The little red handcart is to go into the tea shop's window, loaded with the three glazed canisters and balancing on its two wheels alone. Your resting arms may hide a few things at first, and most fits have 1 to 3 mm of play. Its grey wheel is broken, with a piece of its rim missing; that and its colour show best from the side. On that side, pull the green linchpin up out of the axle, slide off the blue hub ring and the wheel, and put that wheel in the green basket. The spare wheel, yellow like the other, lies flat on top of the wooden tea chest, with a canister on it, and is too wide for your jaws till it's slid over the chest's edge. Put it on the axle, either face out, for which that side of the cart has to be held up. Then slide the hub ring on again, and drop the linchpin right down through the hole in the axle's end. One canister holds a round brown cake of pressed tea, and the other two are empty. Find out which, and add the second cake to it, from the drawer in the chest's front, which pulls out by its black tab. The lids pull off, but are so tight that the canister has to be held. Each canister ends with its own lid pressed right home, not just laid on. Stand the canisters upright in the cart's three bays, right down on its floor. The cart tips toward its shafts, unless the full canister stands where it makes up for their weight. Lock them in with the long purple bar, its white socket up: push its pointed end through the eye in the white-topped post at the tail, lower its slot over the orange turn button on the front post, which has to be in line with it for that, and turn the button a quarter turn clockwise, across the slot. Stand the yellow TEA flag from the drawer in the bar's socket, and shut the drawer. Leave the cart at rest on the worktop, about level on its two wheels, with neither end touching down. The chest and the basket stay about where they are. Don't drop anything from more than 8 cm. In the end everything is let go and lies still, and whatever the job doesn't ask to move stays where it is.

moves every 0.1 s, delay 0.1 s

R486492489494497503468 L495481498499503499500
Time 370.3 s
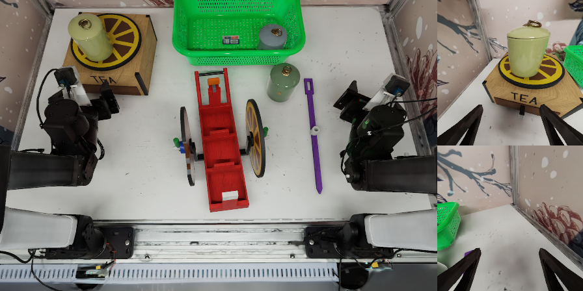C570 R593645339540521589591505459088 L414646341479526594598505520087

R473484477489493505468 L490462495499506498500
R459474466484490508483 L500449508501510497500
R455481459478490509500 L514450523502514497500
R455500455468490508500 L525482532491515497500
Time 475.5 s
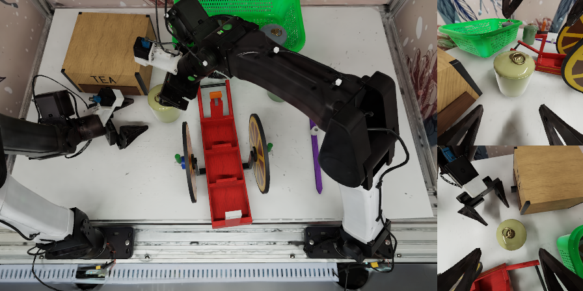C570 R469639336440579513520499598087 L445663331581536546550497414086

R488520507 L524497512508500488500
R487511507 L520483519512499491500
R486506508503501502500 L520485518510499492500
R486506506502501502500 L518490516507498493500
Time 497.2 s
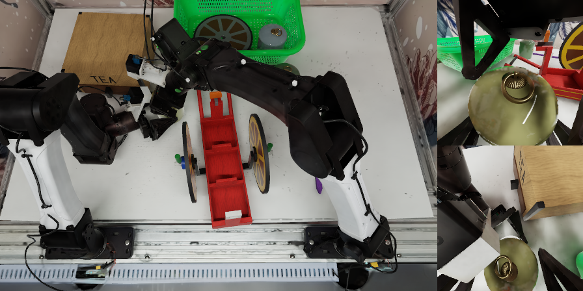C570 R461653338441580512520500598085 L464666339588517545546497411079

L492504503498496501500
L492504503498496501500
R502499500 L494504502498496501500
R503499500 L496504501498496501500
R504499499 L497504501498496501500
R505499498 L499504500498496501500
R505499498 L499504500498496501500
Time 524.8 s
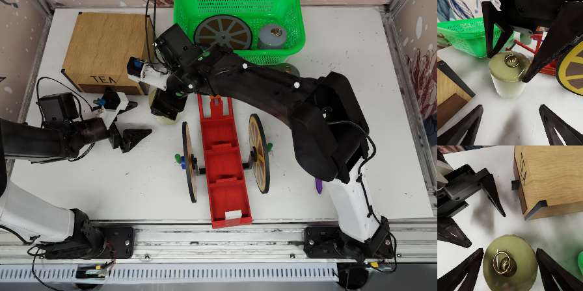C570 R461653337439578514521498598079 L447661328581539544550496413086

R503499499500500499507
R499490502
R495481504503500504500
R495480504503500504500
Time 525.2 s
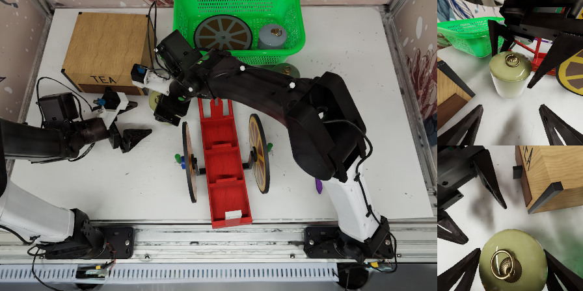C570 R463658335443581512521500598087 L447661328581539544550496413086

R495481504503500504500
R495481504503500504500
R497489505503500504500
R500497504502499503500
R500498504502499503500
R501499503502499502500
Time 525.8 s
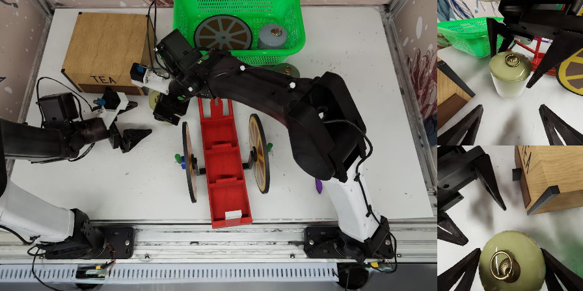C570 R462657336442581513521500598087 L447661328581539544550496413086

R502500502
R502500502
R502500502
R502500501
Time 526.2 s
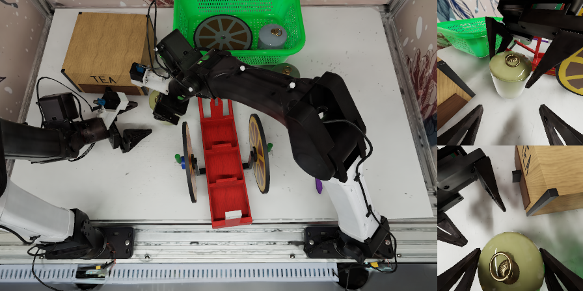C570 R462657336442580513521499598087 L447661328581539544550496413086

R502499501
R501498500
R500495501
R499495501
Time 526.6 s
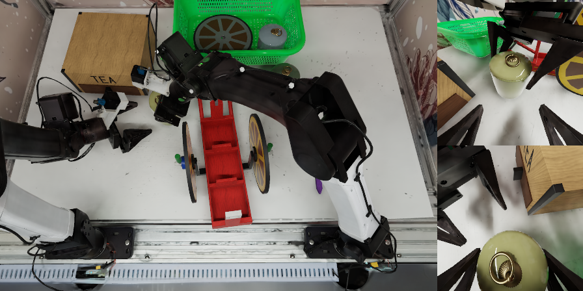C570 R462659336442580513520499598087 L447661328581539544550496413086

R500496501
hold
hold
hold
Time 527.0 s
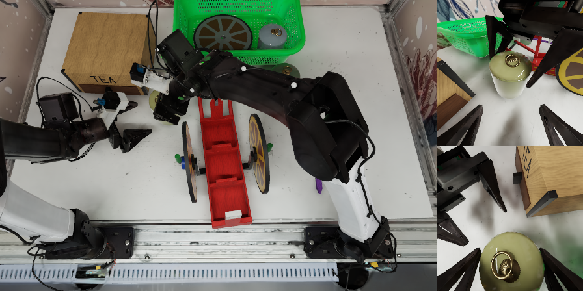C570 R462657336440579514520498598087 L447661328581539544550496413086

hold
R500502499
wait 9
R501502500499501500484
R501501500499501500484
R501502500499500500491
R500501499500500500492
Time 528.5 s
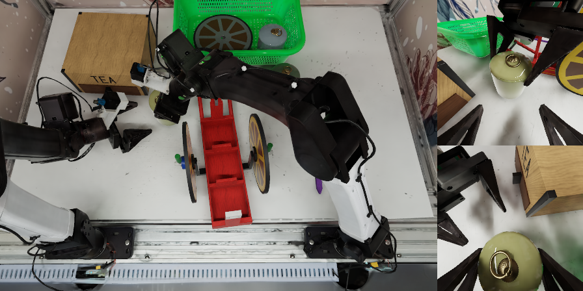C570 R462657336440579514520498598080 L447661328581539544550496413086

R500501499500500500492
hold
R501484500
R501466500500501500490
R504443499499508499490
R505422501500514500490
R509404503503522502490
R511393501504526504490
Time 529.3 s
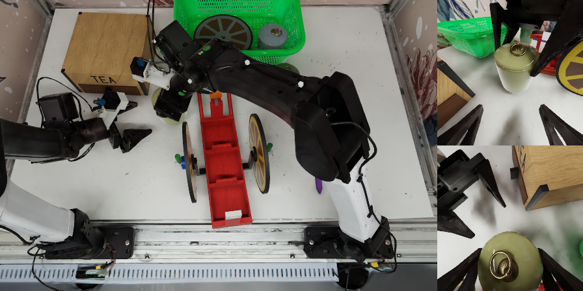C570 R465650335447584513528502596080 L447661328581539544550496413086

R523398493504531503490
R534409488503536502490
R550430482501540500490
R559444481501543499490
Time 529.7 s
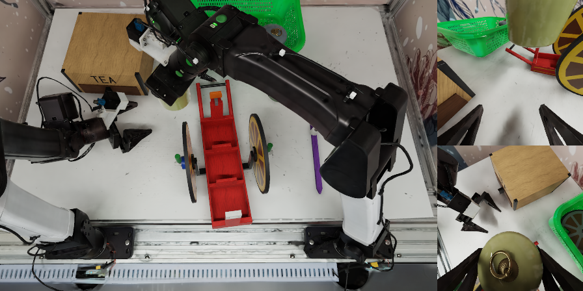C570 R472625333453583529553501585080 L447661328581539544550496413086

R564463480501546498490
R564476480501548498490
R553501483502549498490
R542521485502549498490
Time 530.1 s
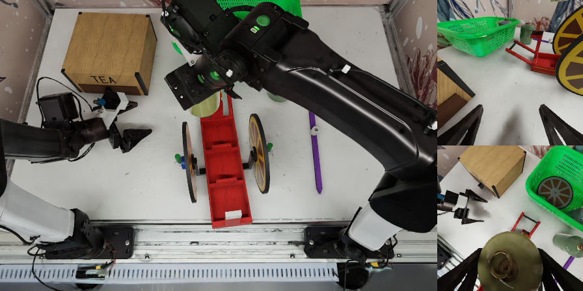C570 R490616323471586542582500557080 L447661328581539544550496413086

R528531492504542499490
R518533499506534500490
R509526507509524503490
R501521514511516505490
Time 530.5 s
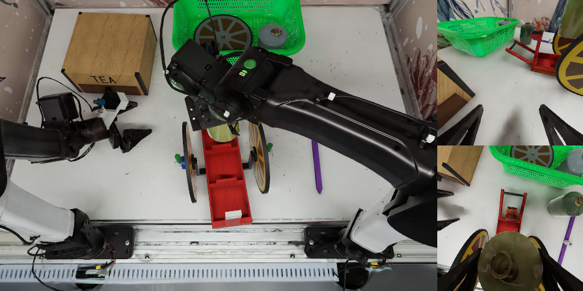C570 R500631316495590543597494525080 L447661328581539544550496413086

R495516516511510506490
R492512516511506506490
R491501516511504505490
R492493516511504504490
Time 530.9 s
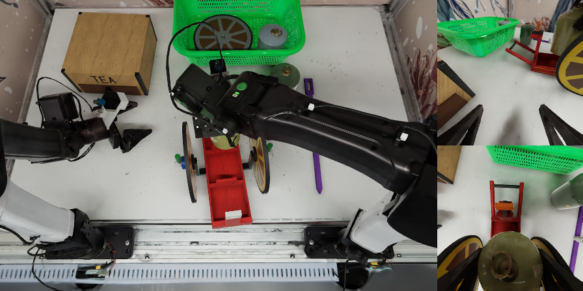C570 R502641316497590544599495516080 L447661328581539544550496413086

R494488515510503503490
R496489513509503501490
R498489511508503500490
R499489511508503500490
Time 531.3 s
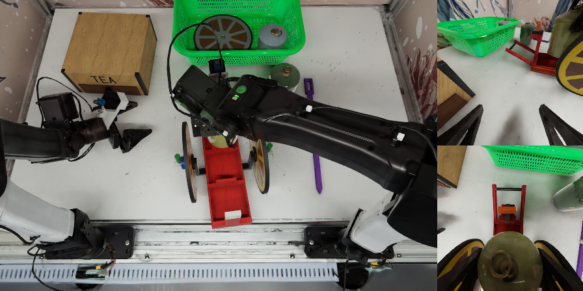C570 R500642317495588546599497515080 L447661328581539544550496413086

R498490510507502500490
R497491508506501501490
R497493505504501501490
R497494502
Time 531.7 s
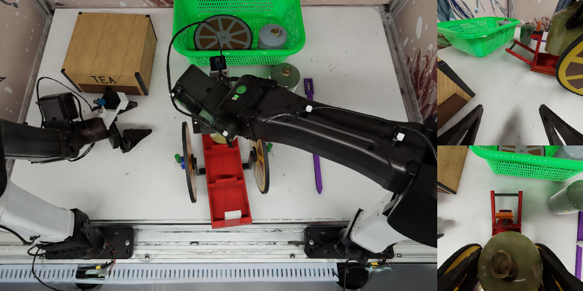C570 R501640320497586551599496513080 L447661328581539544550496413086

R497495501
R497496500
R498497501
hold
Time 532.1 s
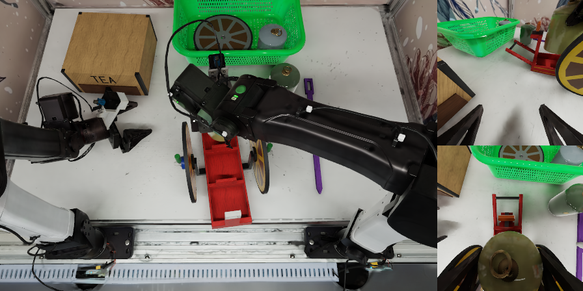C570 R500639320497585552599496512080 L447661328581539544550496413086

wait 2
R498501499
R496502500
R497502500
R498504499
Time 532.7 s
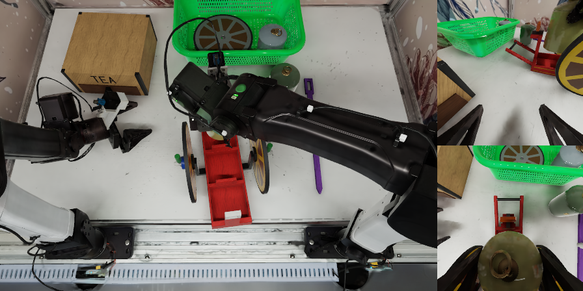C570 R499638321495585553599498512080 L447661328581539544550496413086

R500513498
R501519497498499498490
R501525496498499498490
R502531495498499497490
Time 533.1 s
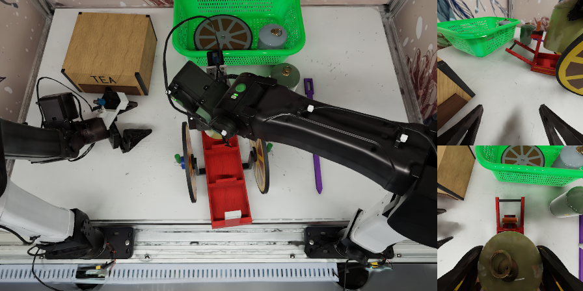C570 R498638321495584554599499512080 L447661328581539544550496413086

R503533495498499497490
R502533495498499497490
R501532496
R501532496
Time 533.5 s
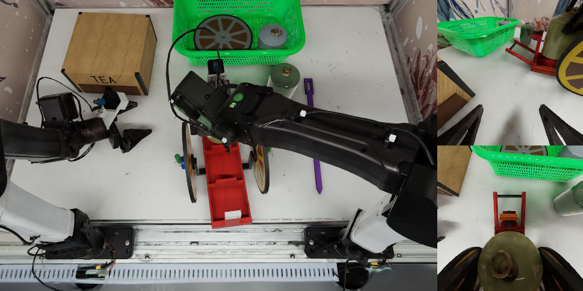C570 R499644320495585553599498513080 L447661328581539544550496413086

R501532496
R502532496
R502527496
R503521497
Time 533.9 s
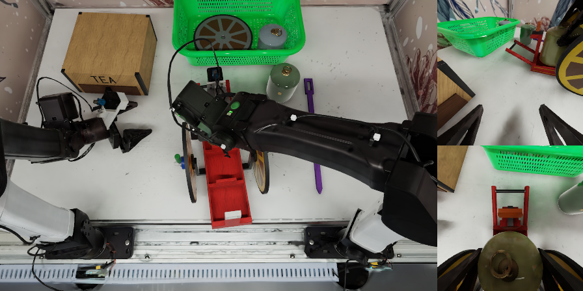C570 R498649319495585553599498513080 L447661328581539544550496413086

R503516497
R504514497
R505515496
R505515496498500497490
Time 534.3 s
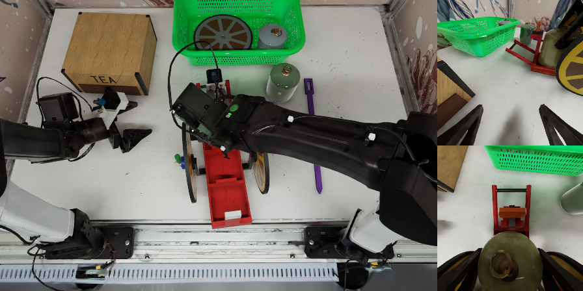C570 R498650319494584554599498513080 L447661328581539544550496413086

R505513496498500497490
R503509498
R502505498
R501502499
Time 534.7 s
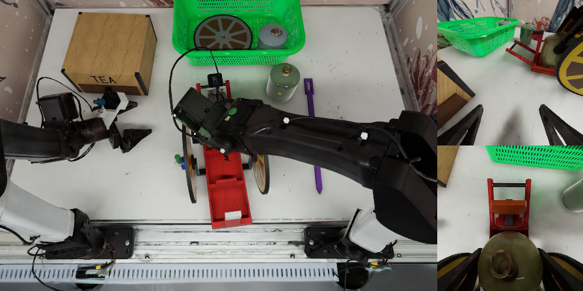C570 R499653319496585552599496513080 L447661328581539544550496413086

hold
hold
hold
R500500499499500500514
R500500499499500500509
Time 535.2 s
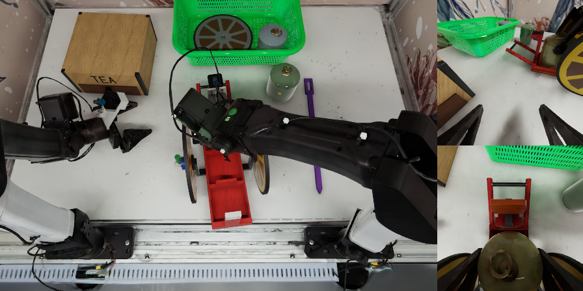C570 R499654319496585552599496513080 L447661328581539544550496413086

R500500499500500500507
hold
hold
hold
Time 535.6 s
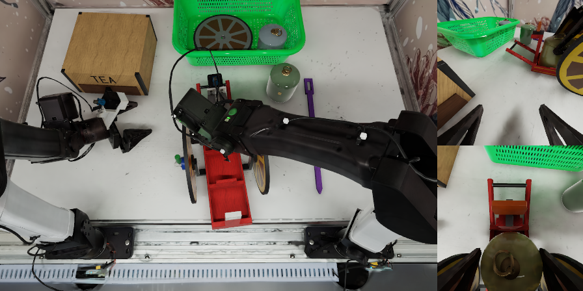C570 R499654319496585553599497513087 L447661328581539544550496413086

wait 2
R501486497
R502471495
R501455497
R500442500
R504432507500499502500 L509484500498502503460
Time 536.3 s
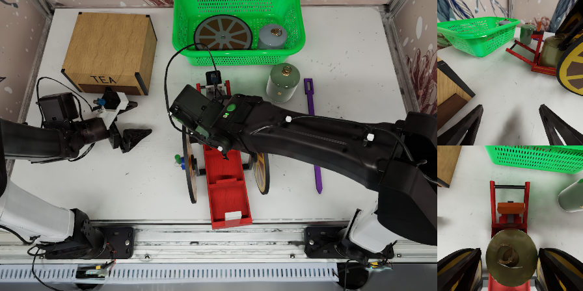C570 R498648318497585552599496513087 L447661328581539544550496413086

R510429512 L518468501496503506460
R532443517500493499500 L527450503494505509461
R552459520500488498500 L531445502491505511482
R569478519499483497500 L531453498484504514491
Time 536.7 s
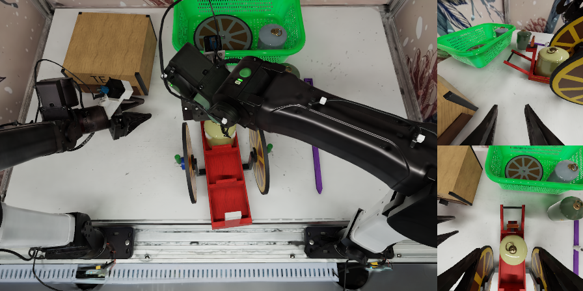C570 R500628324492583555599500514087 L453648330581542541545502411036

R569486518500478498500 L530463494479504517500
R561495519501474500500 L534472496476506524500
R553500521503471502500 L535477498476509531500
R543511526504470503500 L538491500476512538500
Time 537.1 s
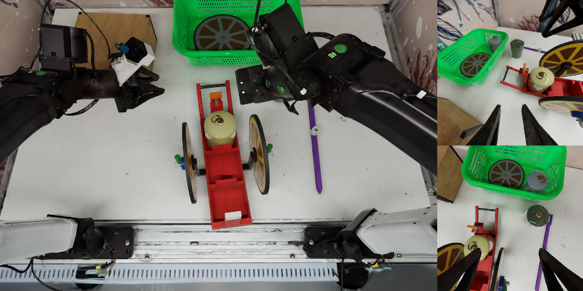C570 R526624331489584553597497525087 L466627335576557530536501407031

R536520529506469504500 L535505498475514543500
R526527530507470505500 L532525493475513543500
R520530530508471506500 L529537489477512541500
R512527529508474506500 L519543484480509534500
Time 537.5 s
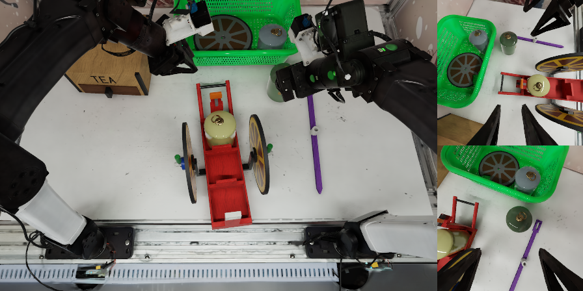C570 R545633339480584550591497542087 L486621341556582509521497402031

R507525526507476506500 L513540484484508529500
R499513517507481505500 L500528485489504520500
R493502510506486505500 L493516490493502513500
R491496505505490504500 L489509491495500508500
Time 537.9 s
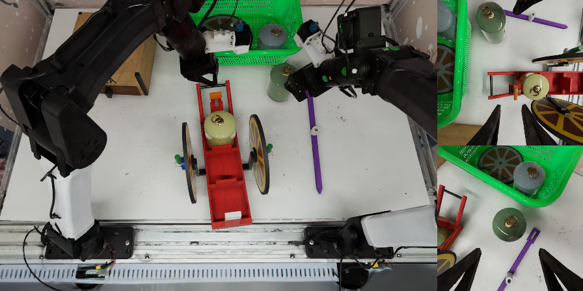C570 R550642345470582548584498555087 L494630339535593494513488402031

R491496503503493504500 L492506495497500505500
R493497502502495504500 L495505498498500504500
R494498502502495504500 L496505499498500503500
R495498502501496503500 L497504499499501503500
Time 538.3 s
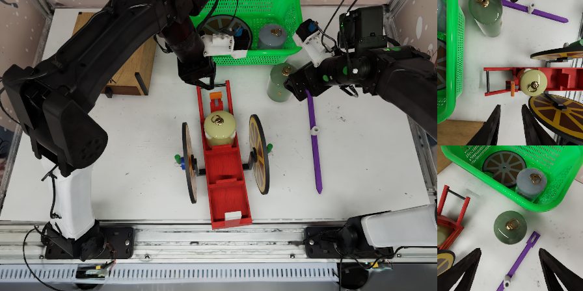C570 R549641346467581549581498559087 L492630337532594491514486402031

R497500501501498502500 L498505500
R498501500 L499506500
L500504500
R501502499
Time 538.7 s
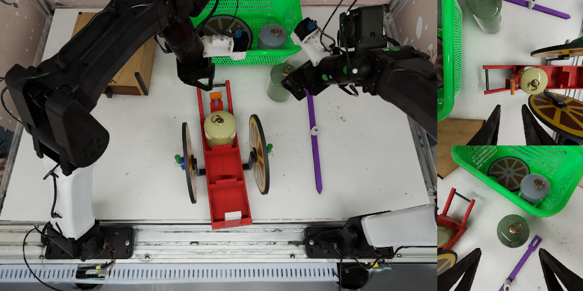C570 R548640347463579549579499561087 L491631337530595490514486402031

R501502499
R501502498
R501501499
hold
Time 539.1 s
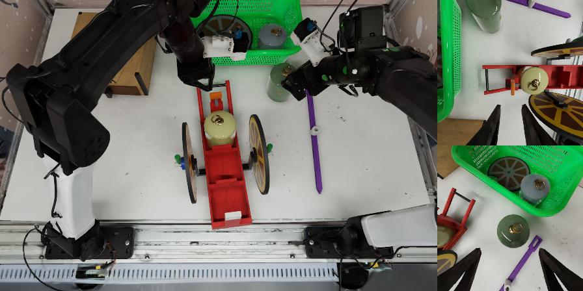C570 R548641346463579549579499561087 L491632337529595490514486402031

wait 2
R499506504500508500500 L507512498
R497513508500516500500 L513524497
R496517512500523500500 L514533497
R493518515500526500500 L516531498
R495517520502525500500 L513516502502498498500
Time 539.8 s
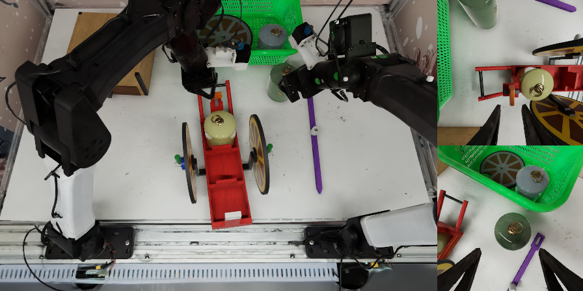C570 R546645347470580551586500551087 L493640335528595488512484402031

R498516521503522500500 L508506504503497498500
R500514520503518500500 L504500505502497498500
R500510517503514500500 L502500502
R499506515503509500500
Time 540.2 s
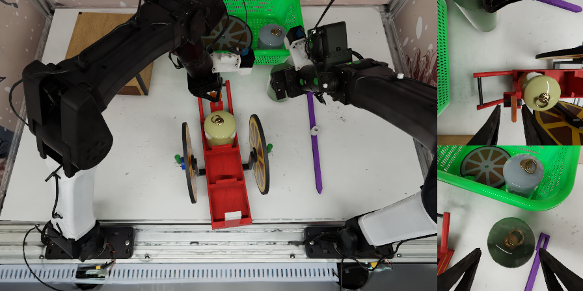C570 R545652351480581555594500535087 L495643336529595490512486402031

R498504513503506499500
R497503512503503499500
R496502512503502499500
R496501513503501500500 L500498499
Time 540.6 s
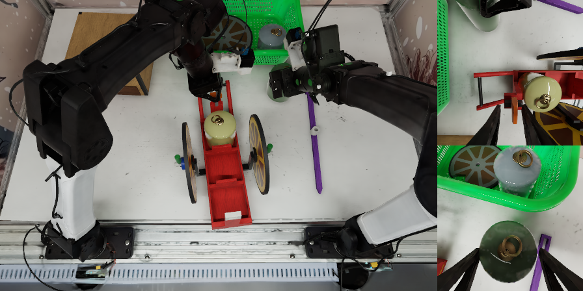C570 R545655353483581556595499530087 L496643336529595490514485402031

R495500513504501500500 L500498499
R495497512504501500500 L500497499
R496494511504501500500 L500497499
R496493510504501500500 L501496500
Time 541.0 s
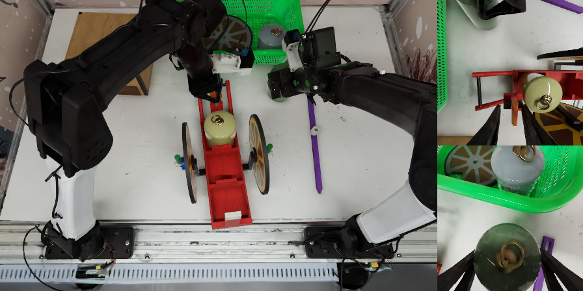C570 R544658354483581556595499530087 L495644336529595489515485402031

R496493509504501500500 L501496500
R496493509503501500500 L501496500
R497493508503501500500 L501496500
R497493507503501500500 L501496500
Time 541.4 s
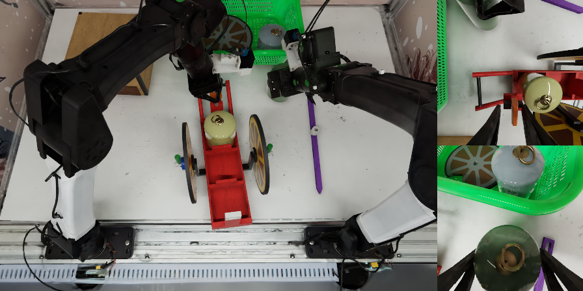C570 R544658355483581557595499530087 L495644336529595489515485402031

R498494506 L500496500
R499496504 L500496500
R500498502 L501497500
hold
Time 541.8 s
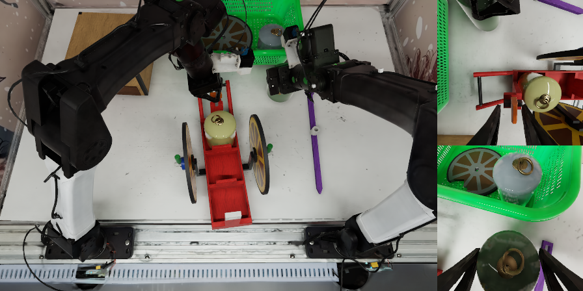C570 R543656356483579559596498529087 L495643336530595490515485402031

hold
hold
L501500498500501500469
L501500496500501500469
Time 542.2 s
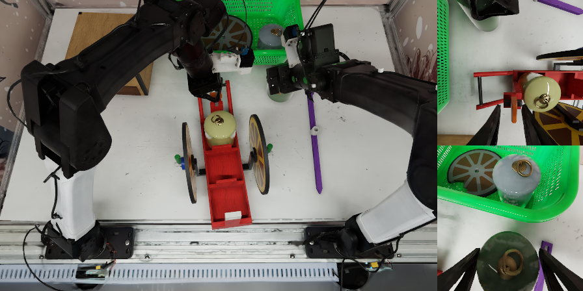C570 R543656357484579559596498529087 L495643336530595490514485402022

L501500496500500500487
L499501499500500500494
R500501499499500500484 L499501499500486502493
R500501499499500500484 L499500499500473503493
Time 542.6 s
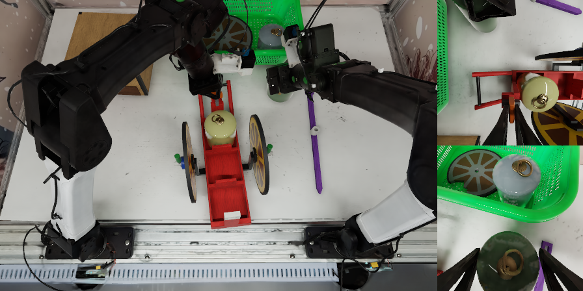C570 R543656357484579559596498529087 L496643335530595490514485402008

R501501499499500500490 L498501499500461504493
R501501499499500500491 L499501501499455505493
R500501499499500500491 L498500504500451506493
L497500505500449506493
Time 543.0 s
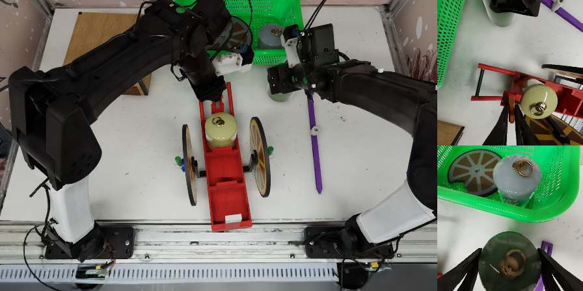C570 R543656357483579559596498529080 L496643333527596499545487412008

L496501506500448506493
L495501505500447506493
L494501505500447506493
L494501504500447506493
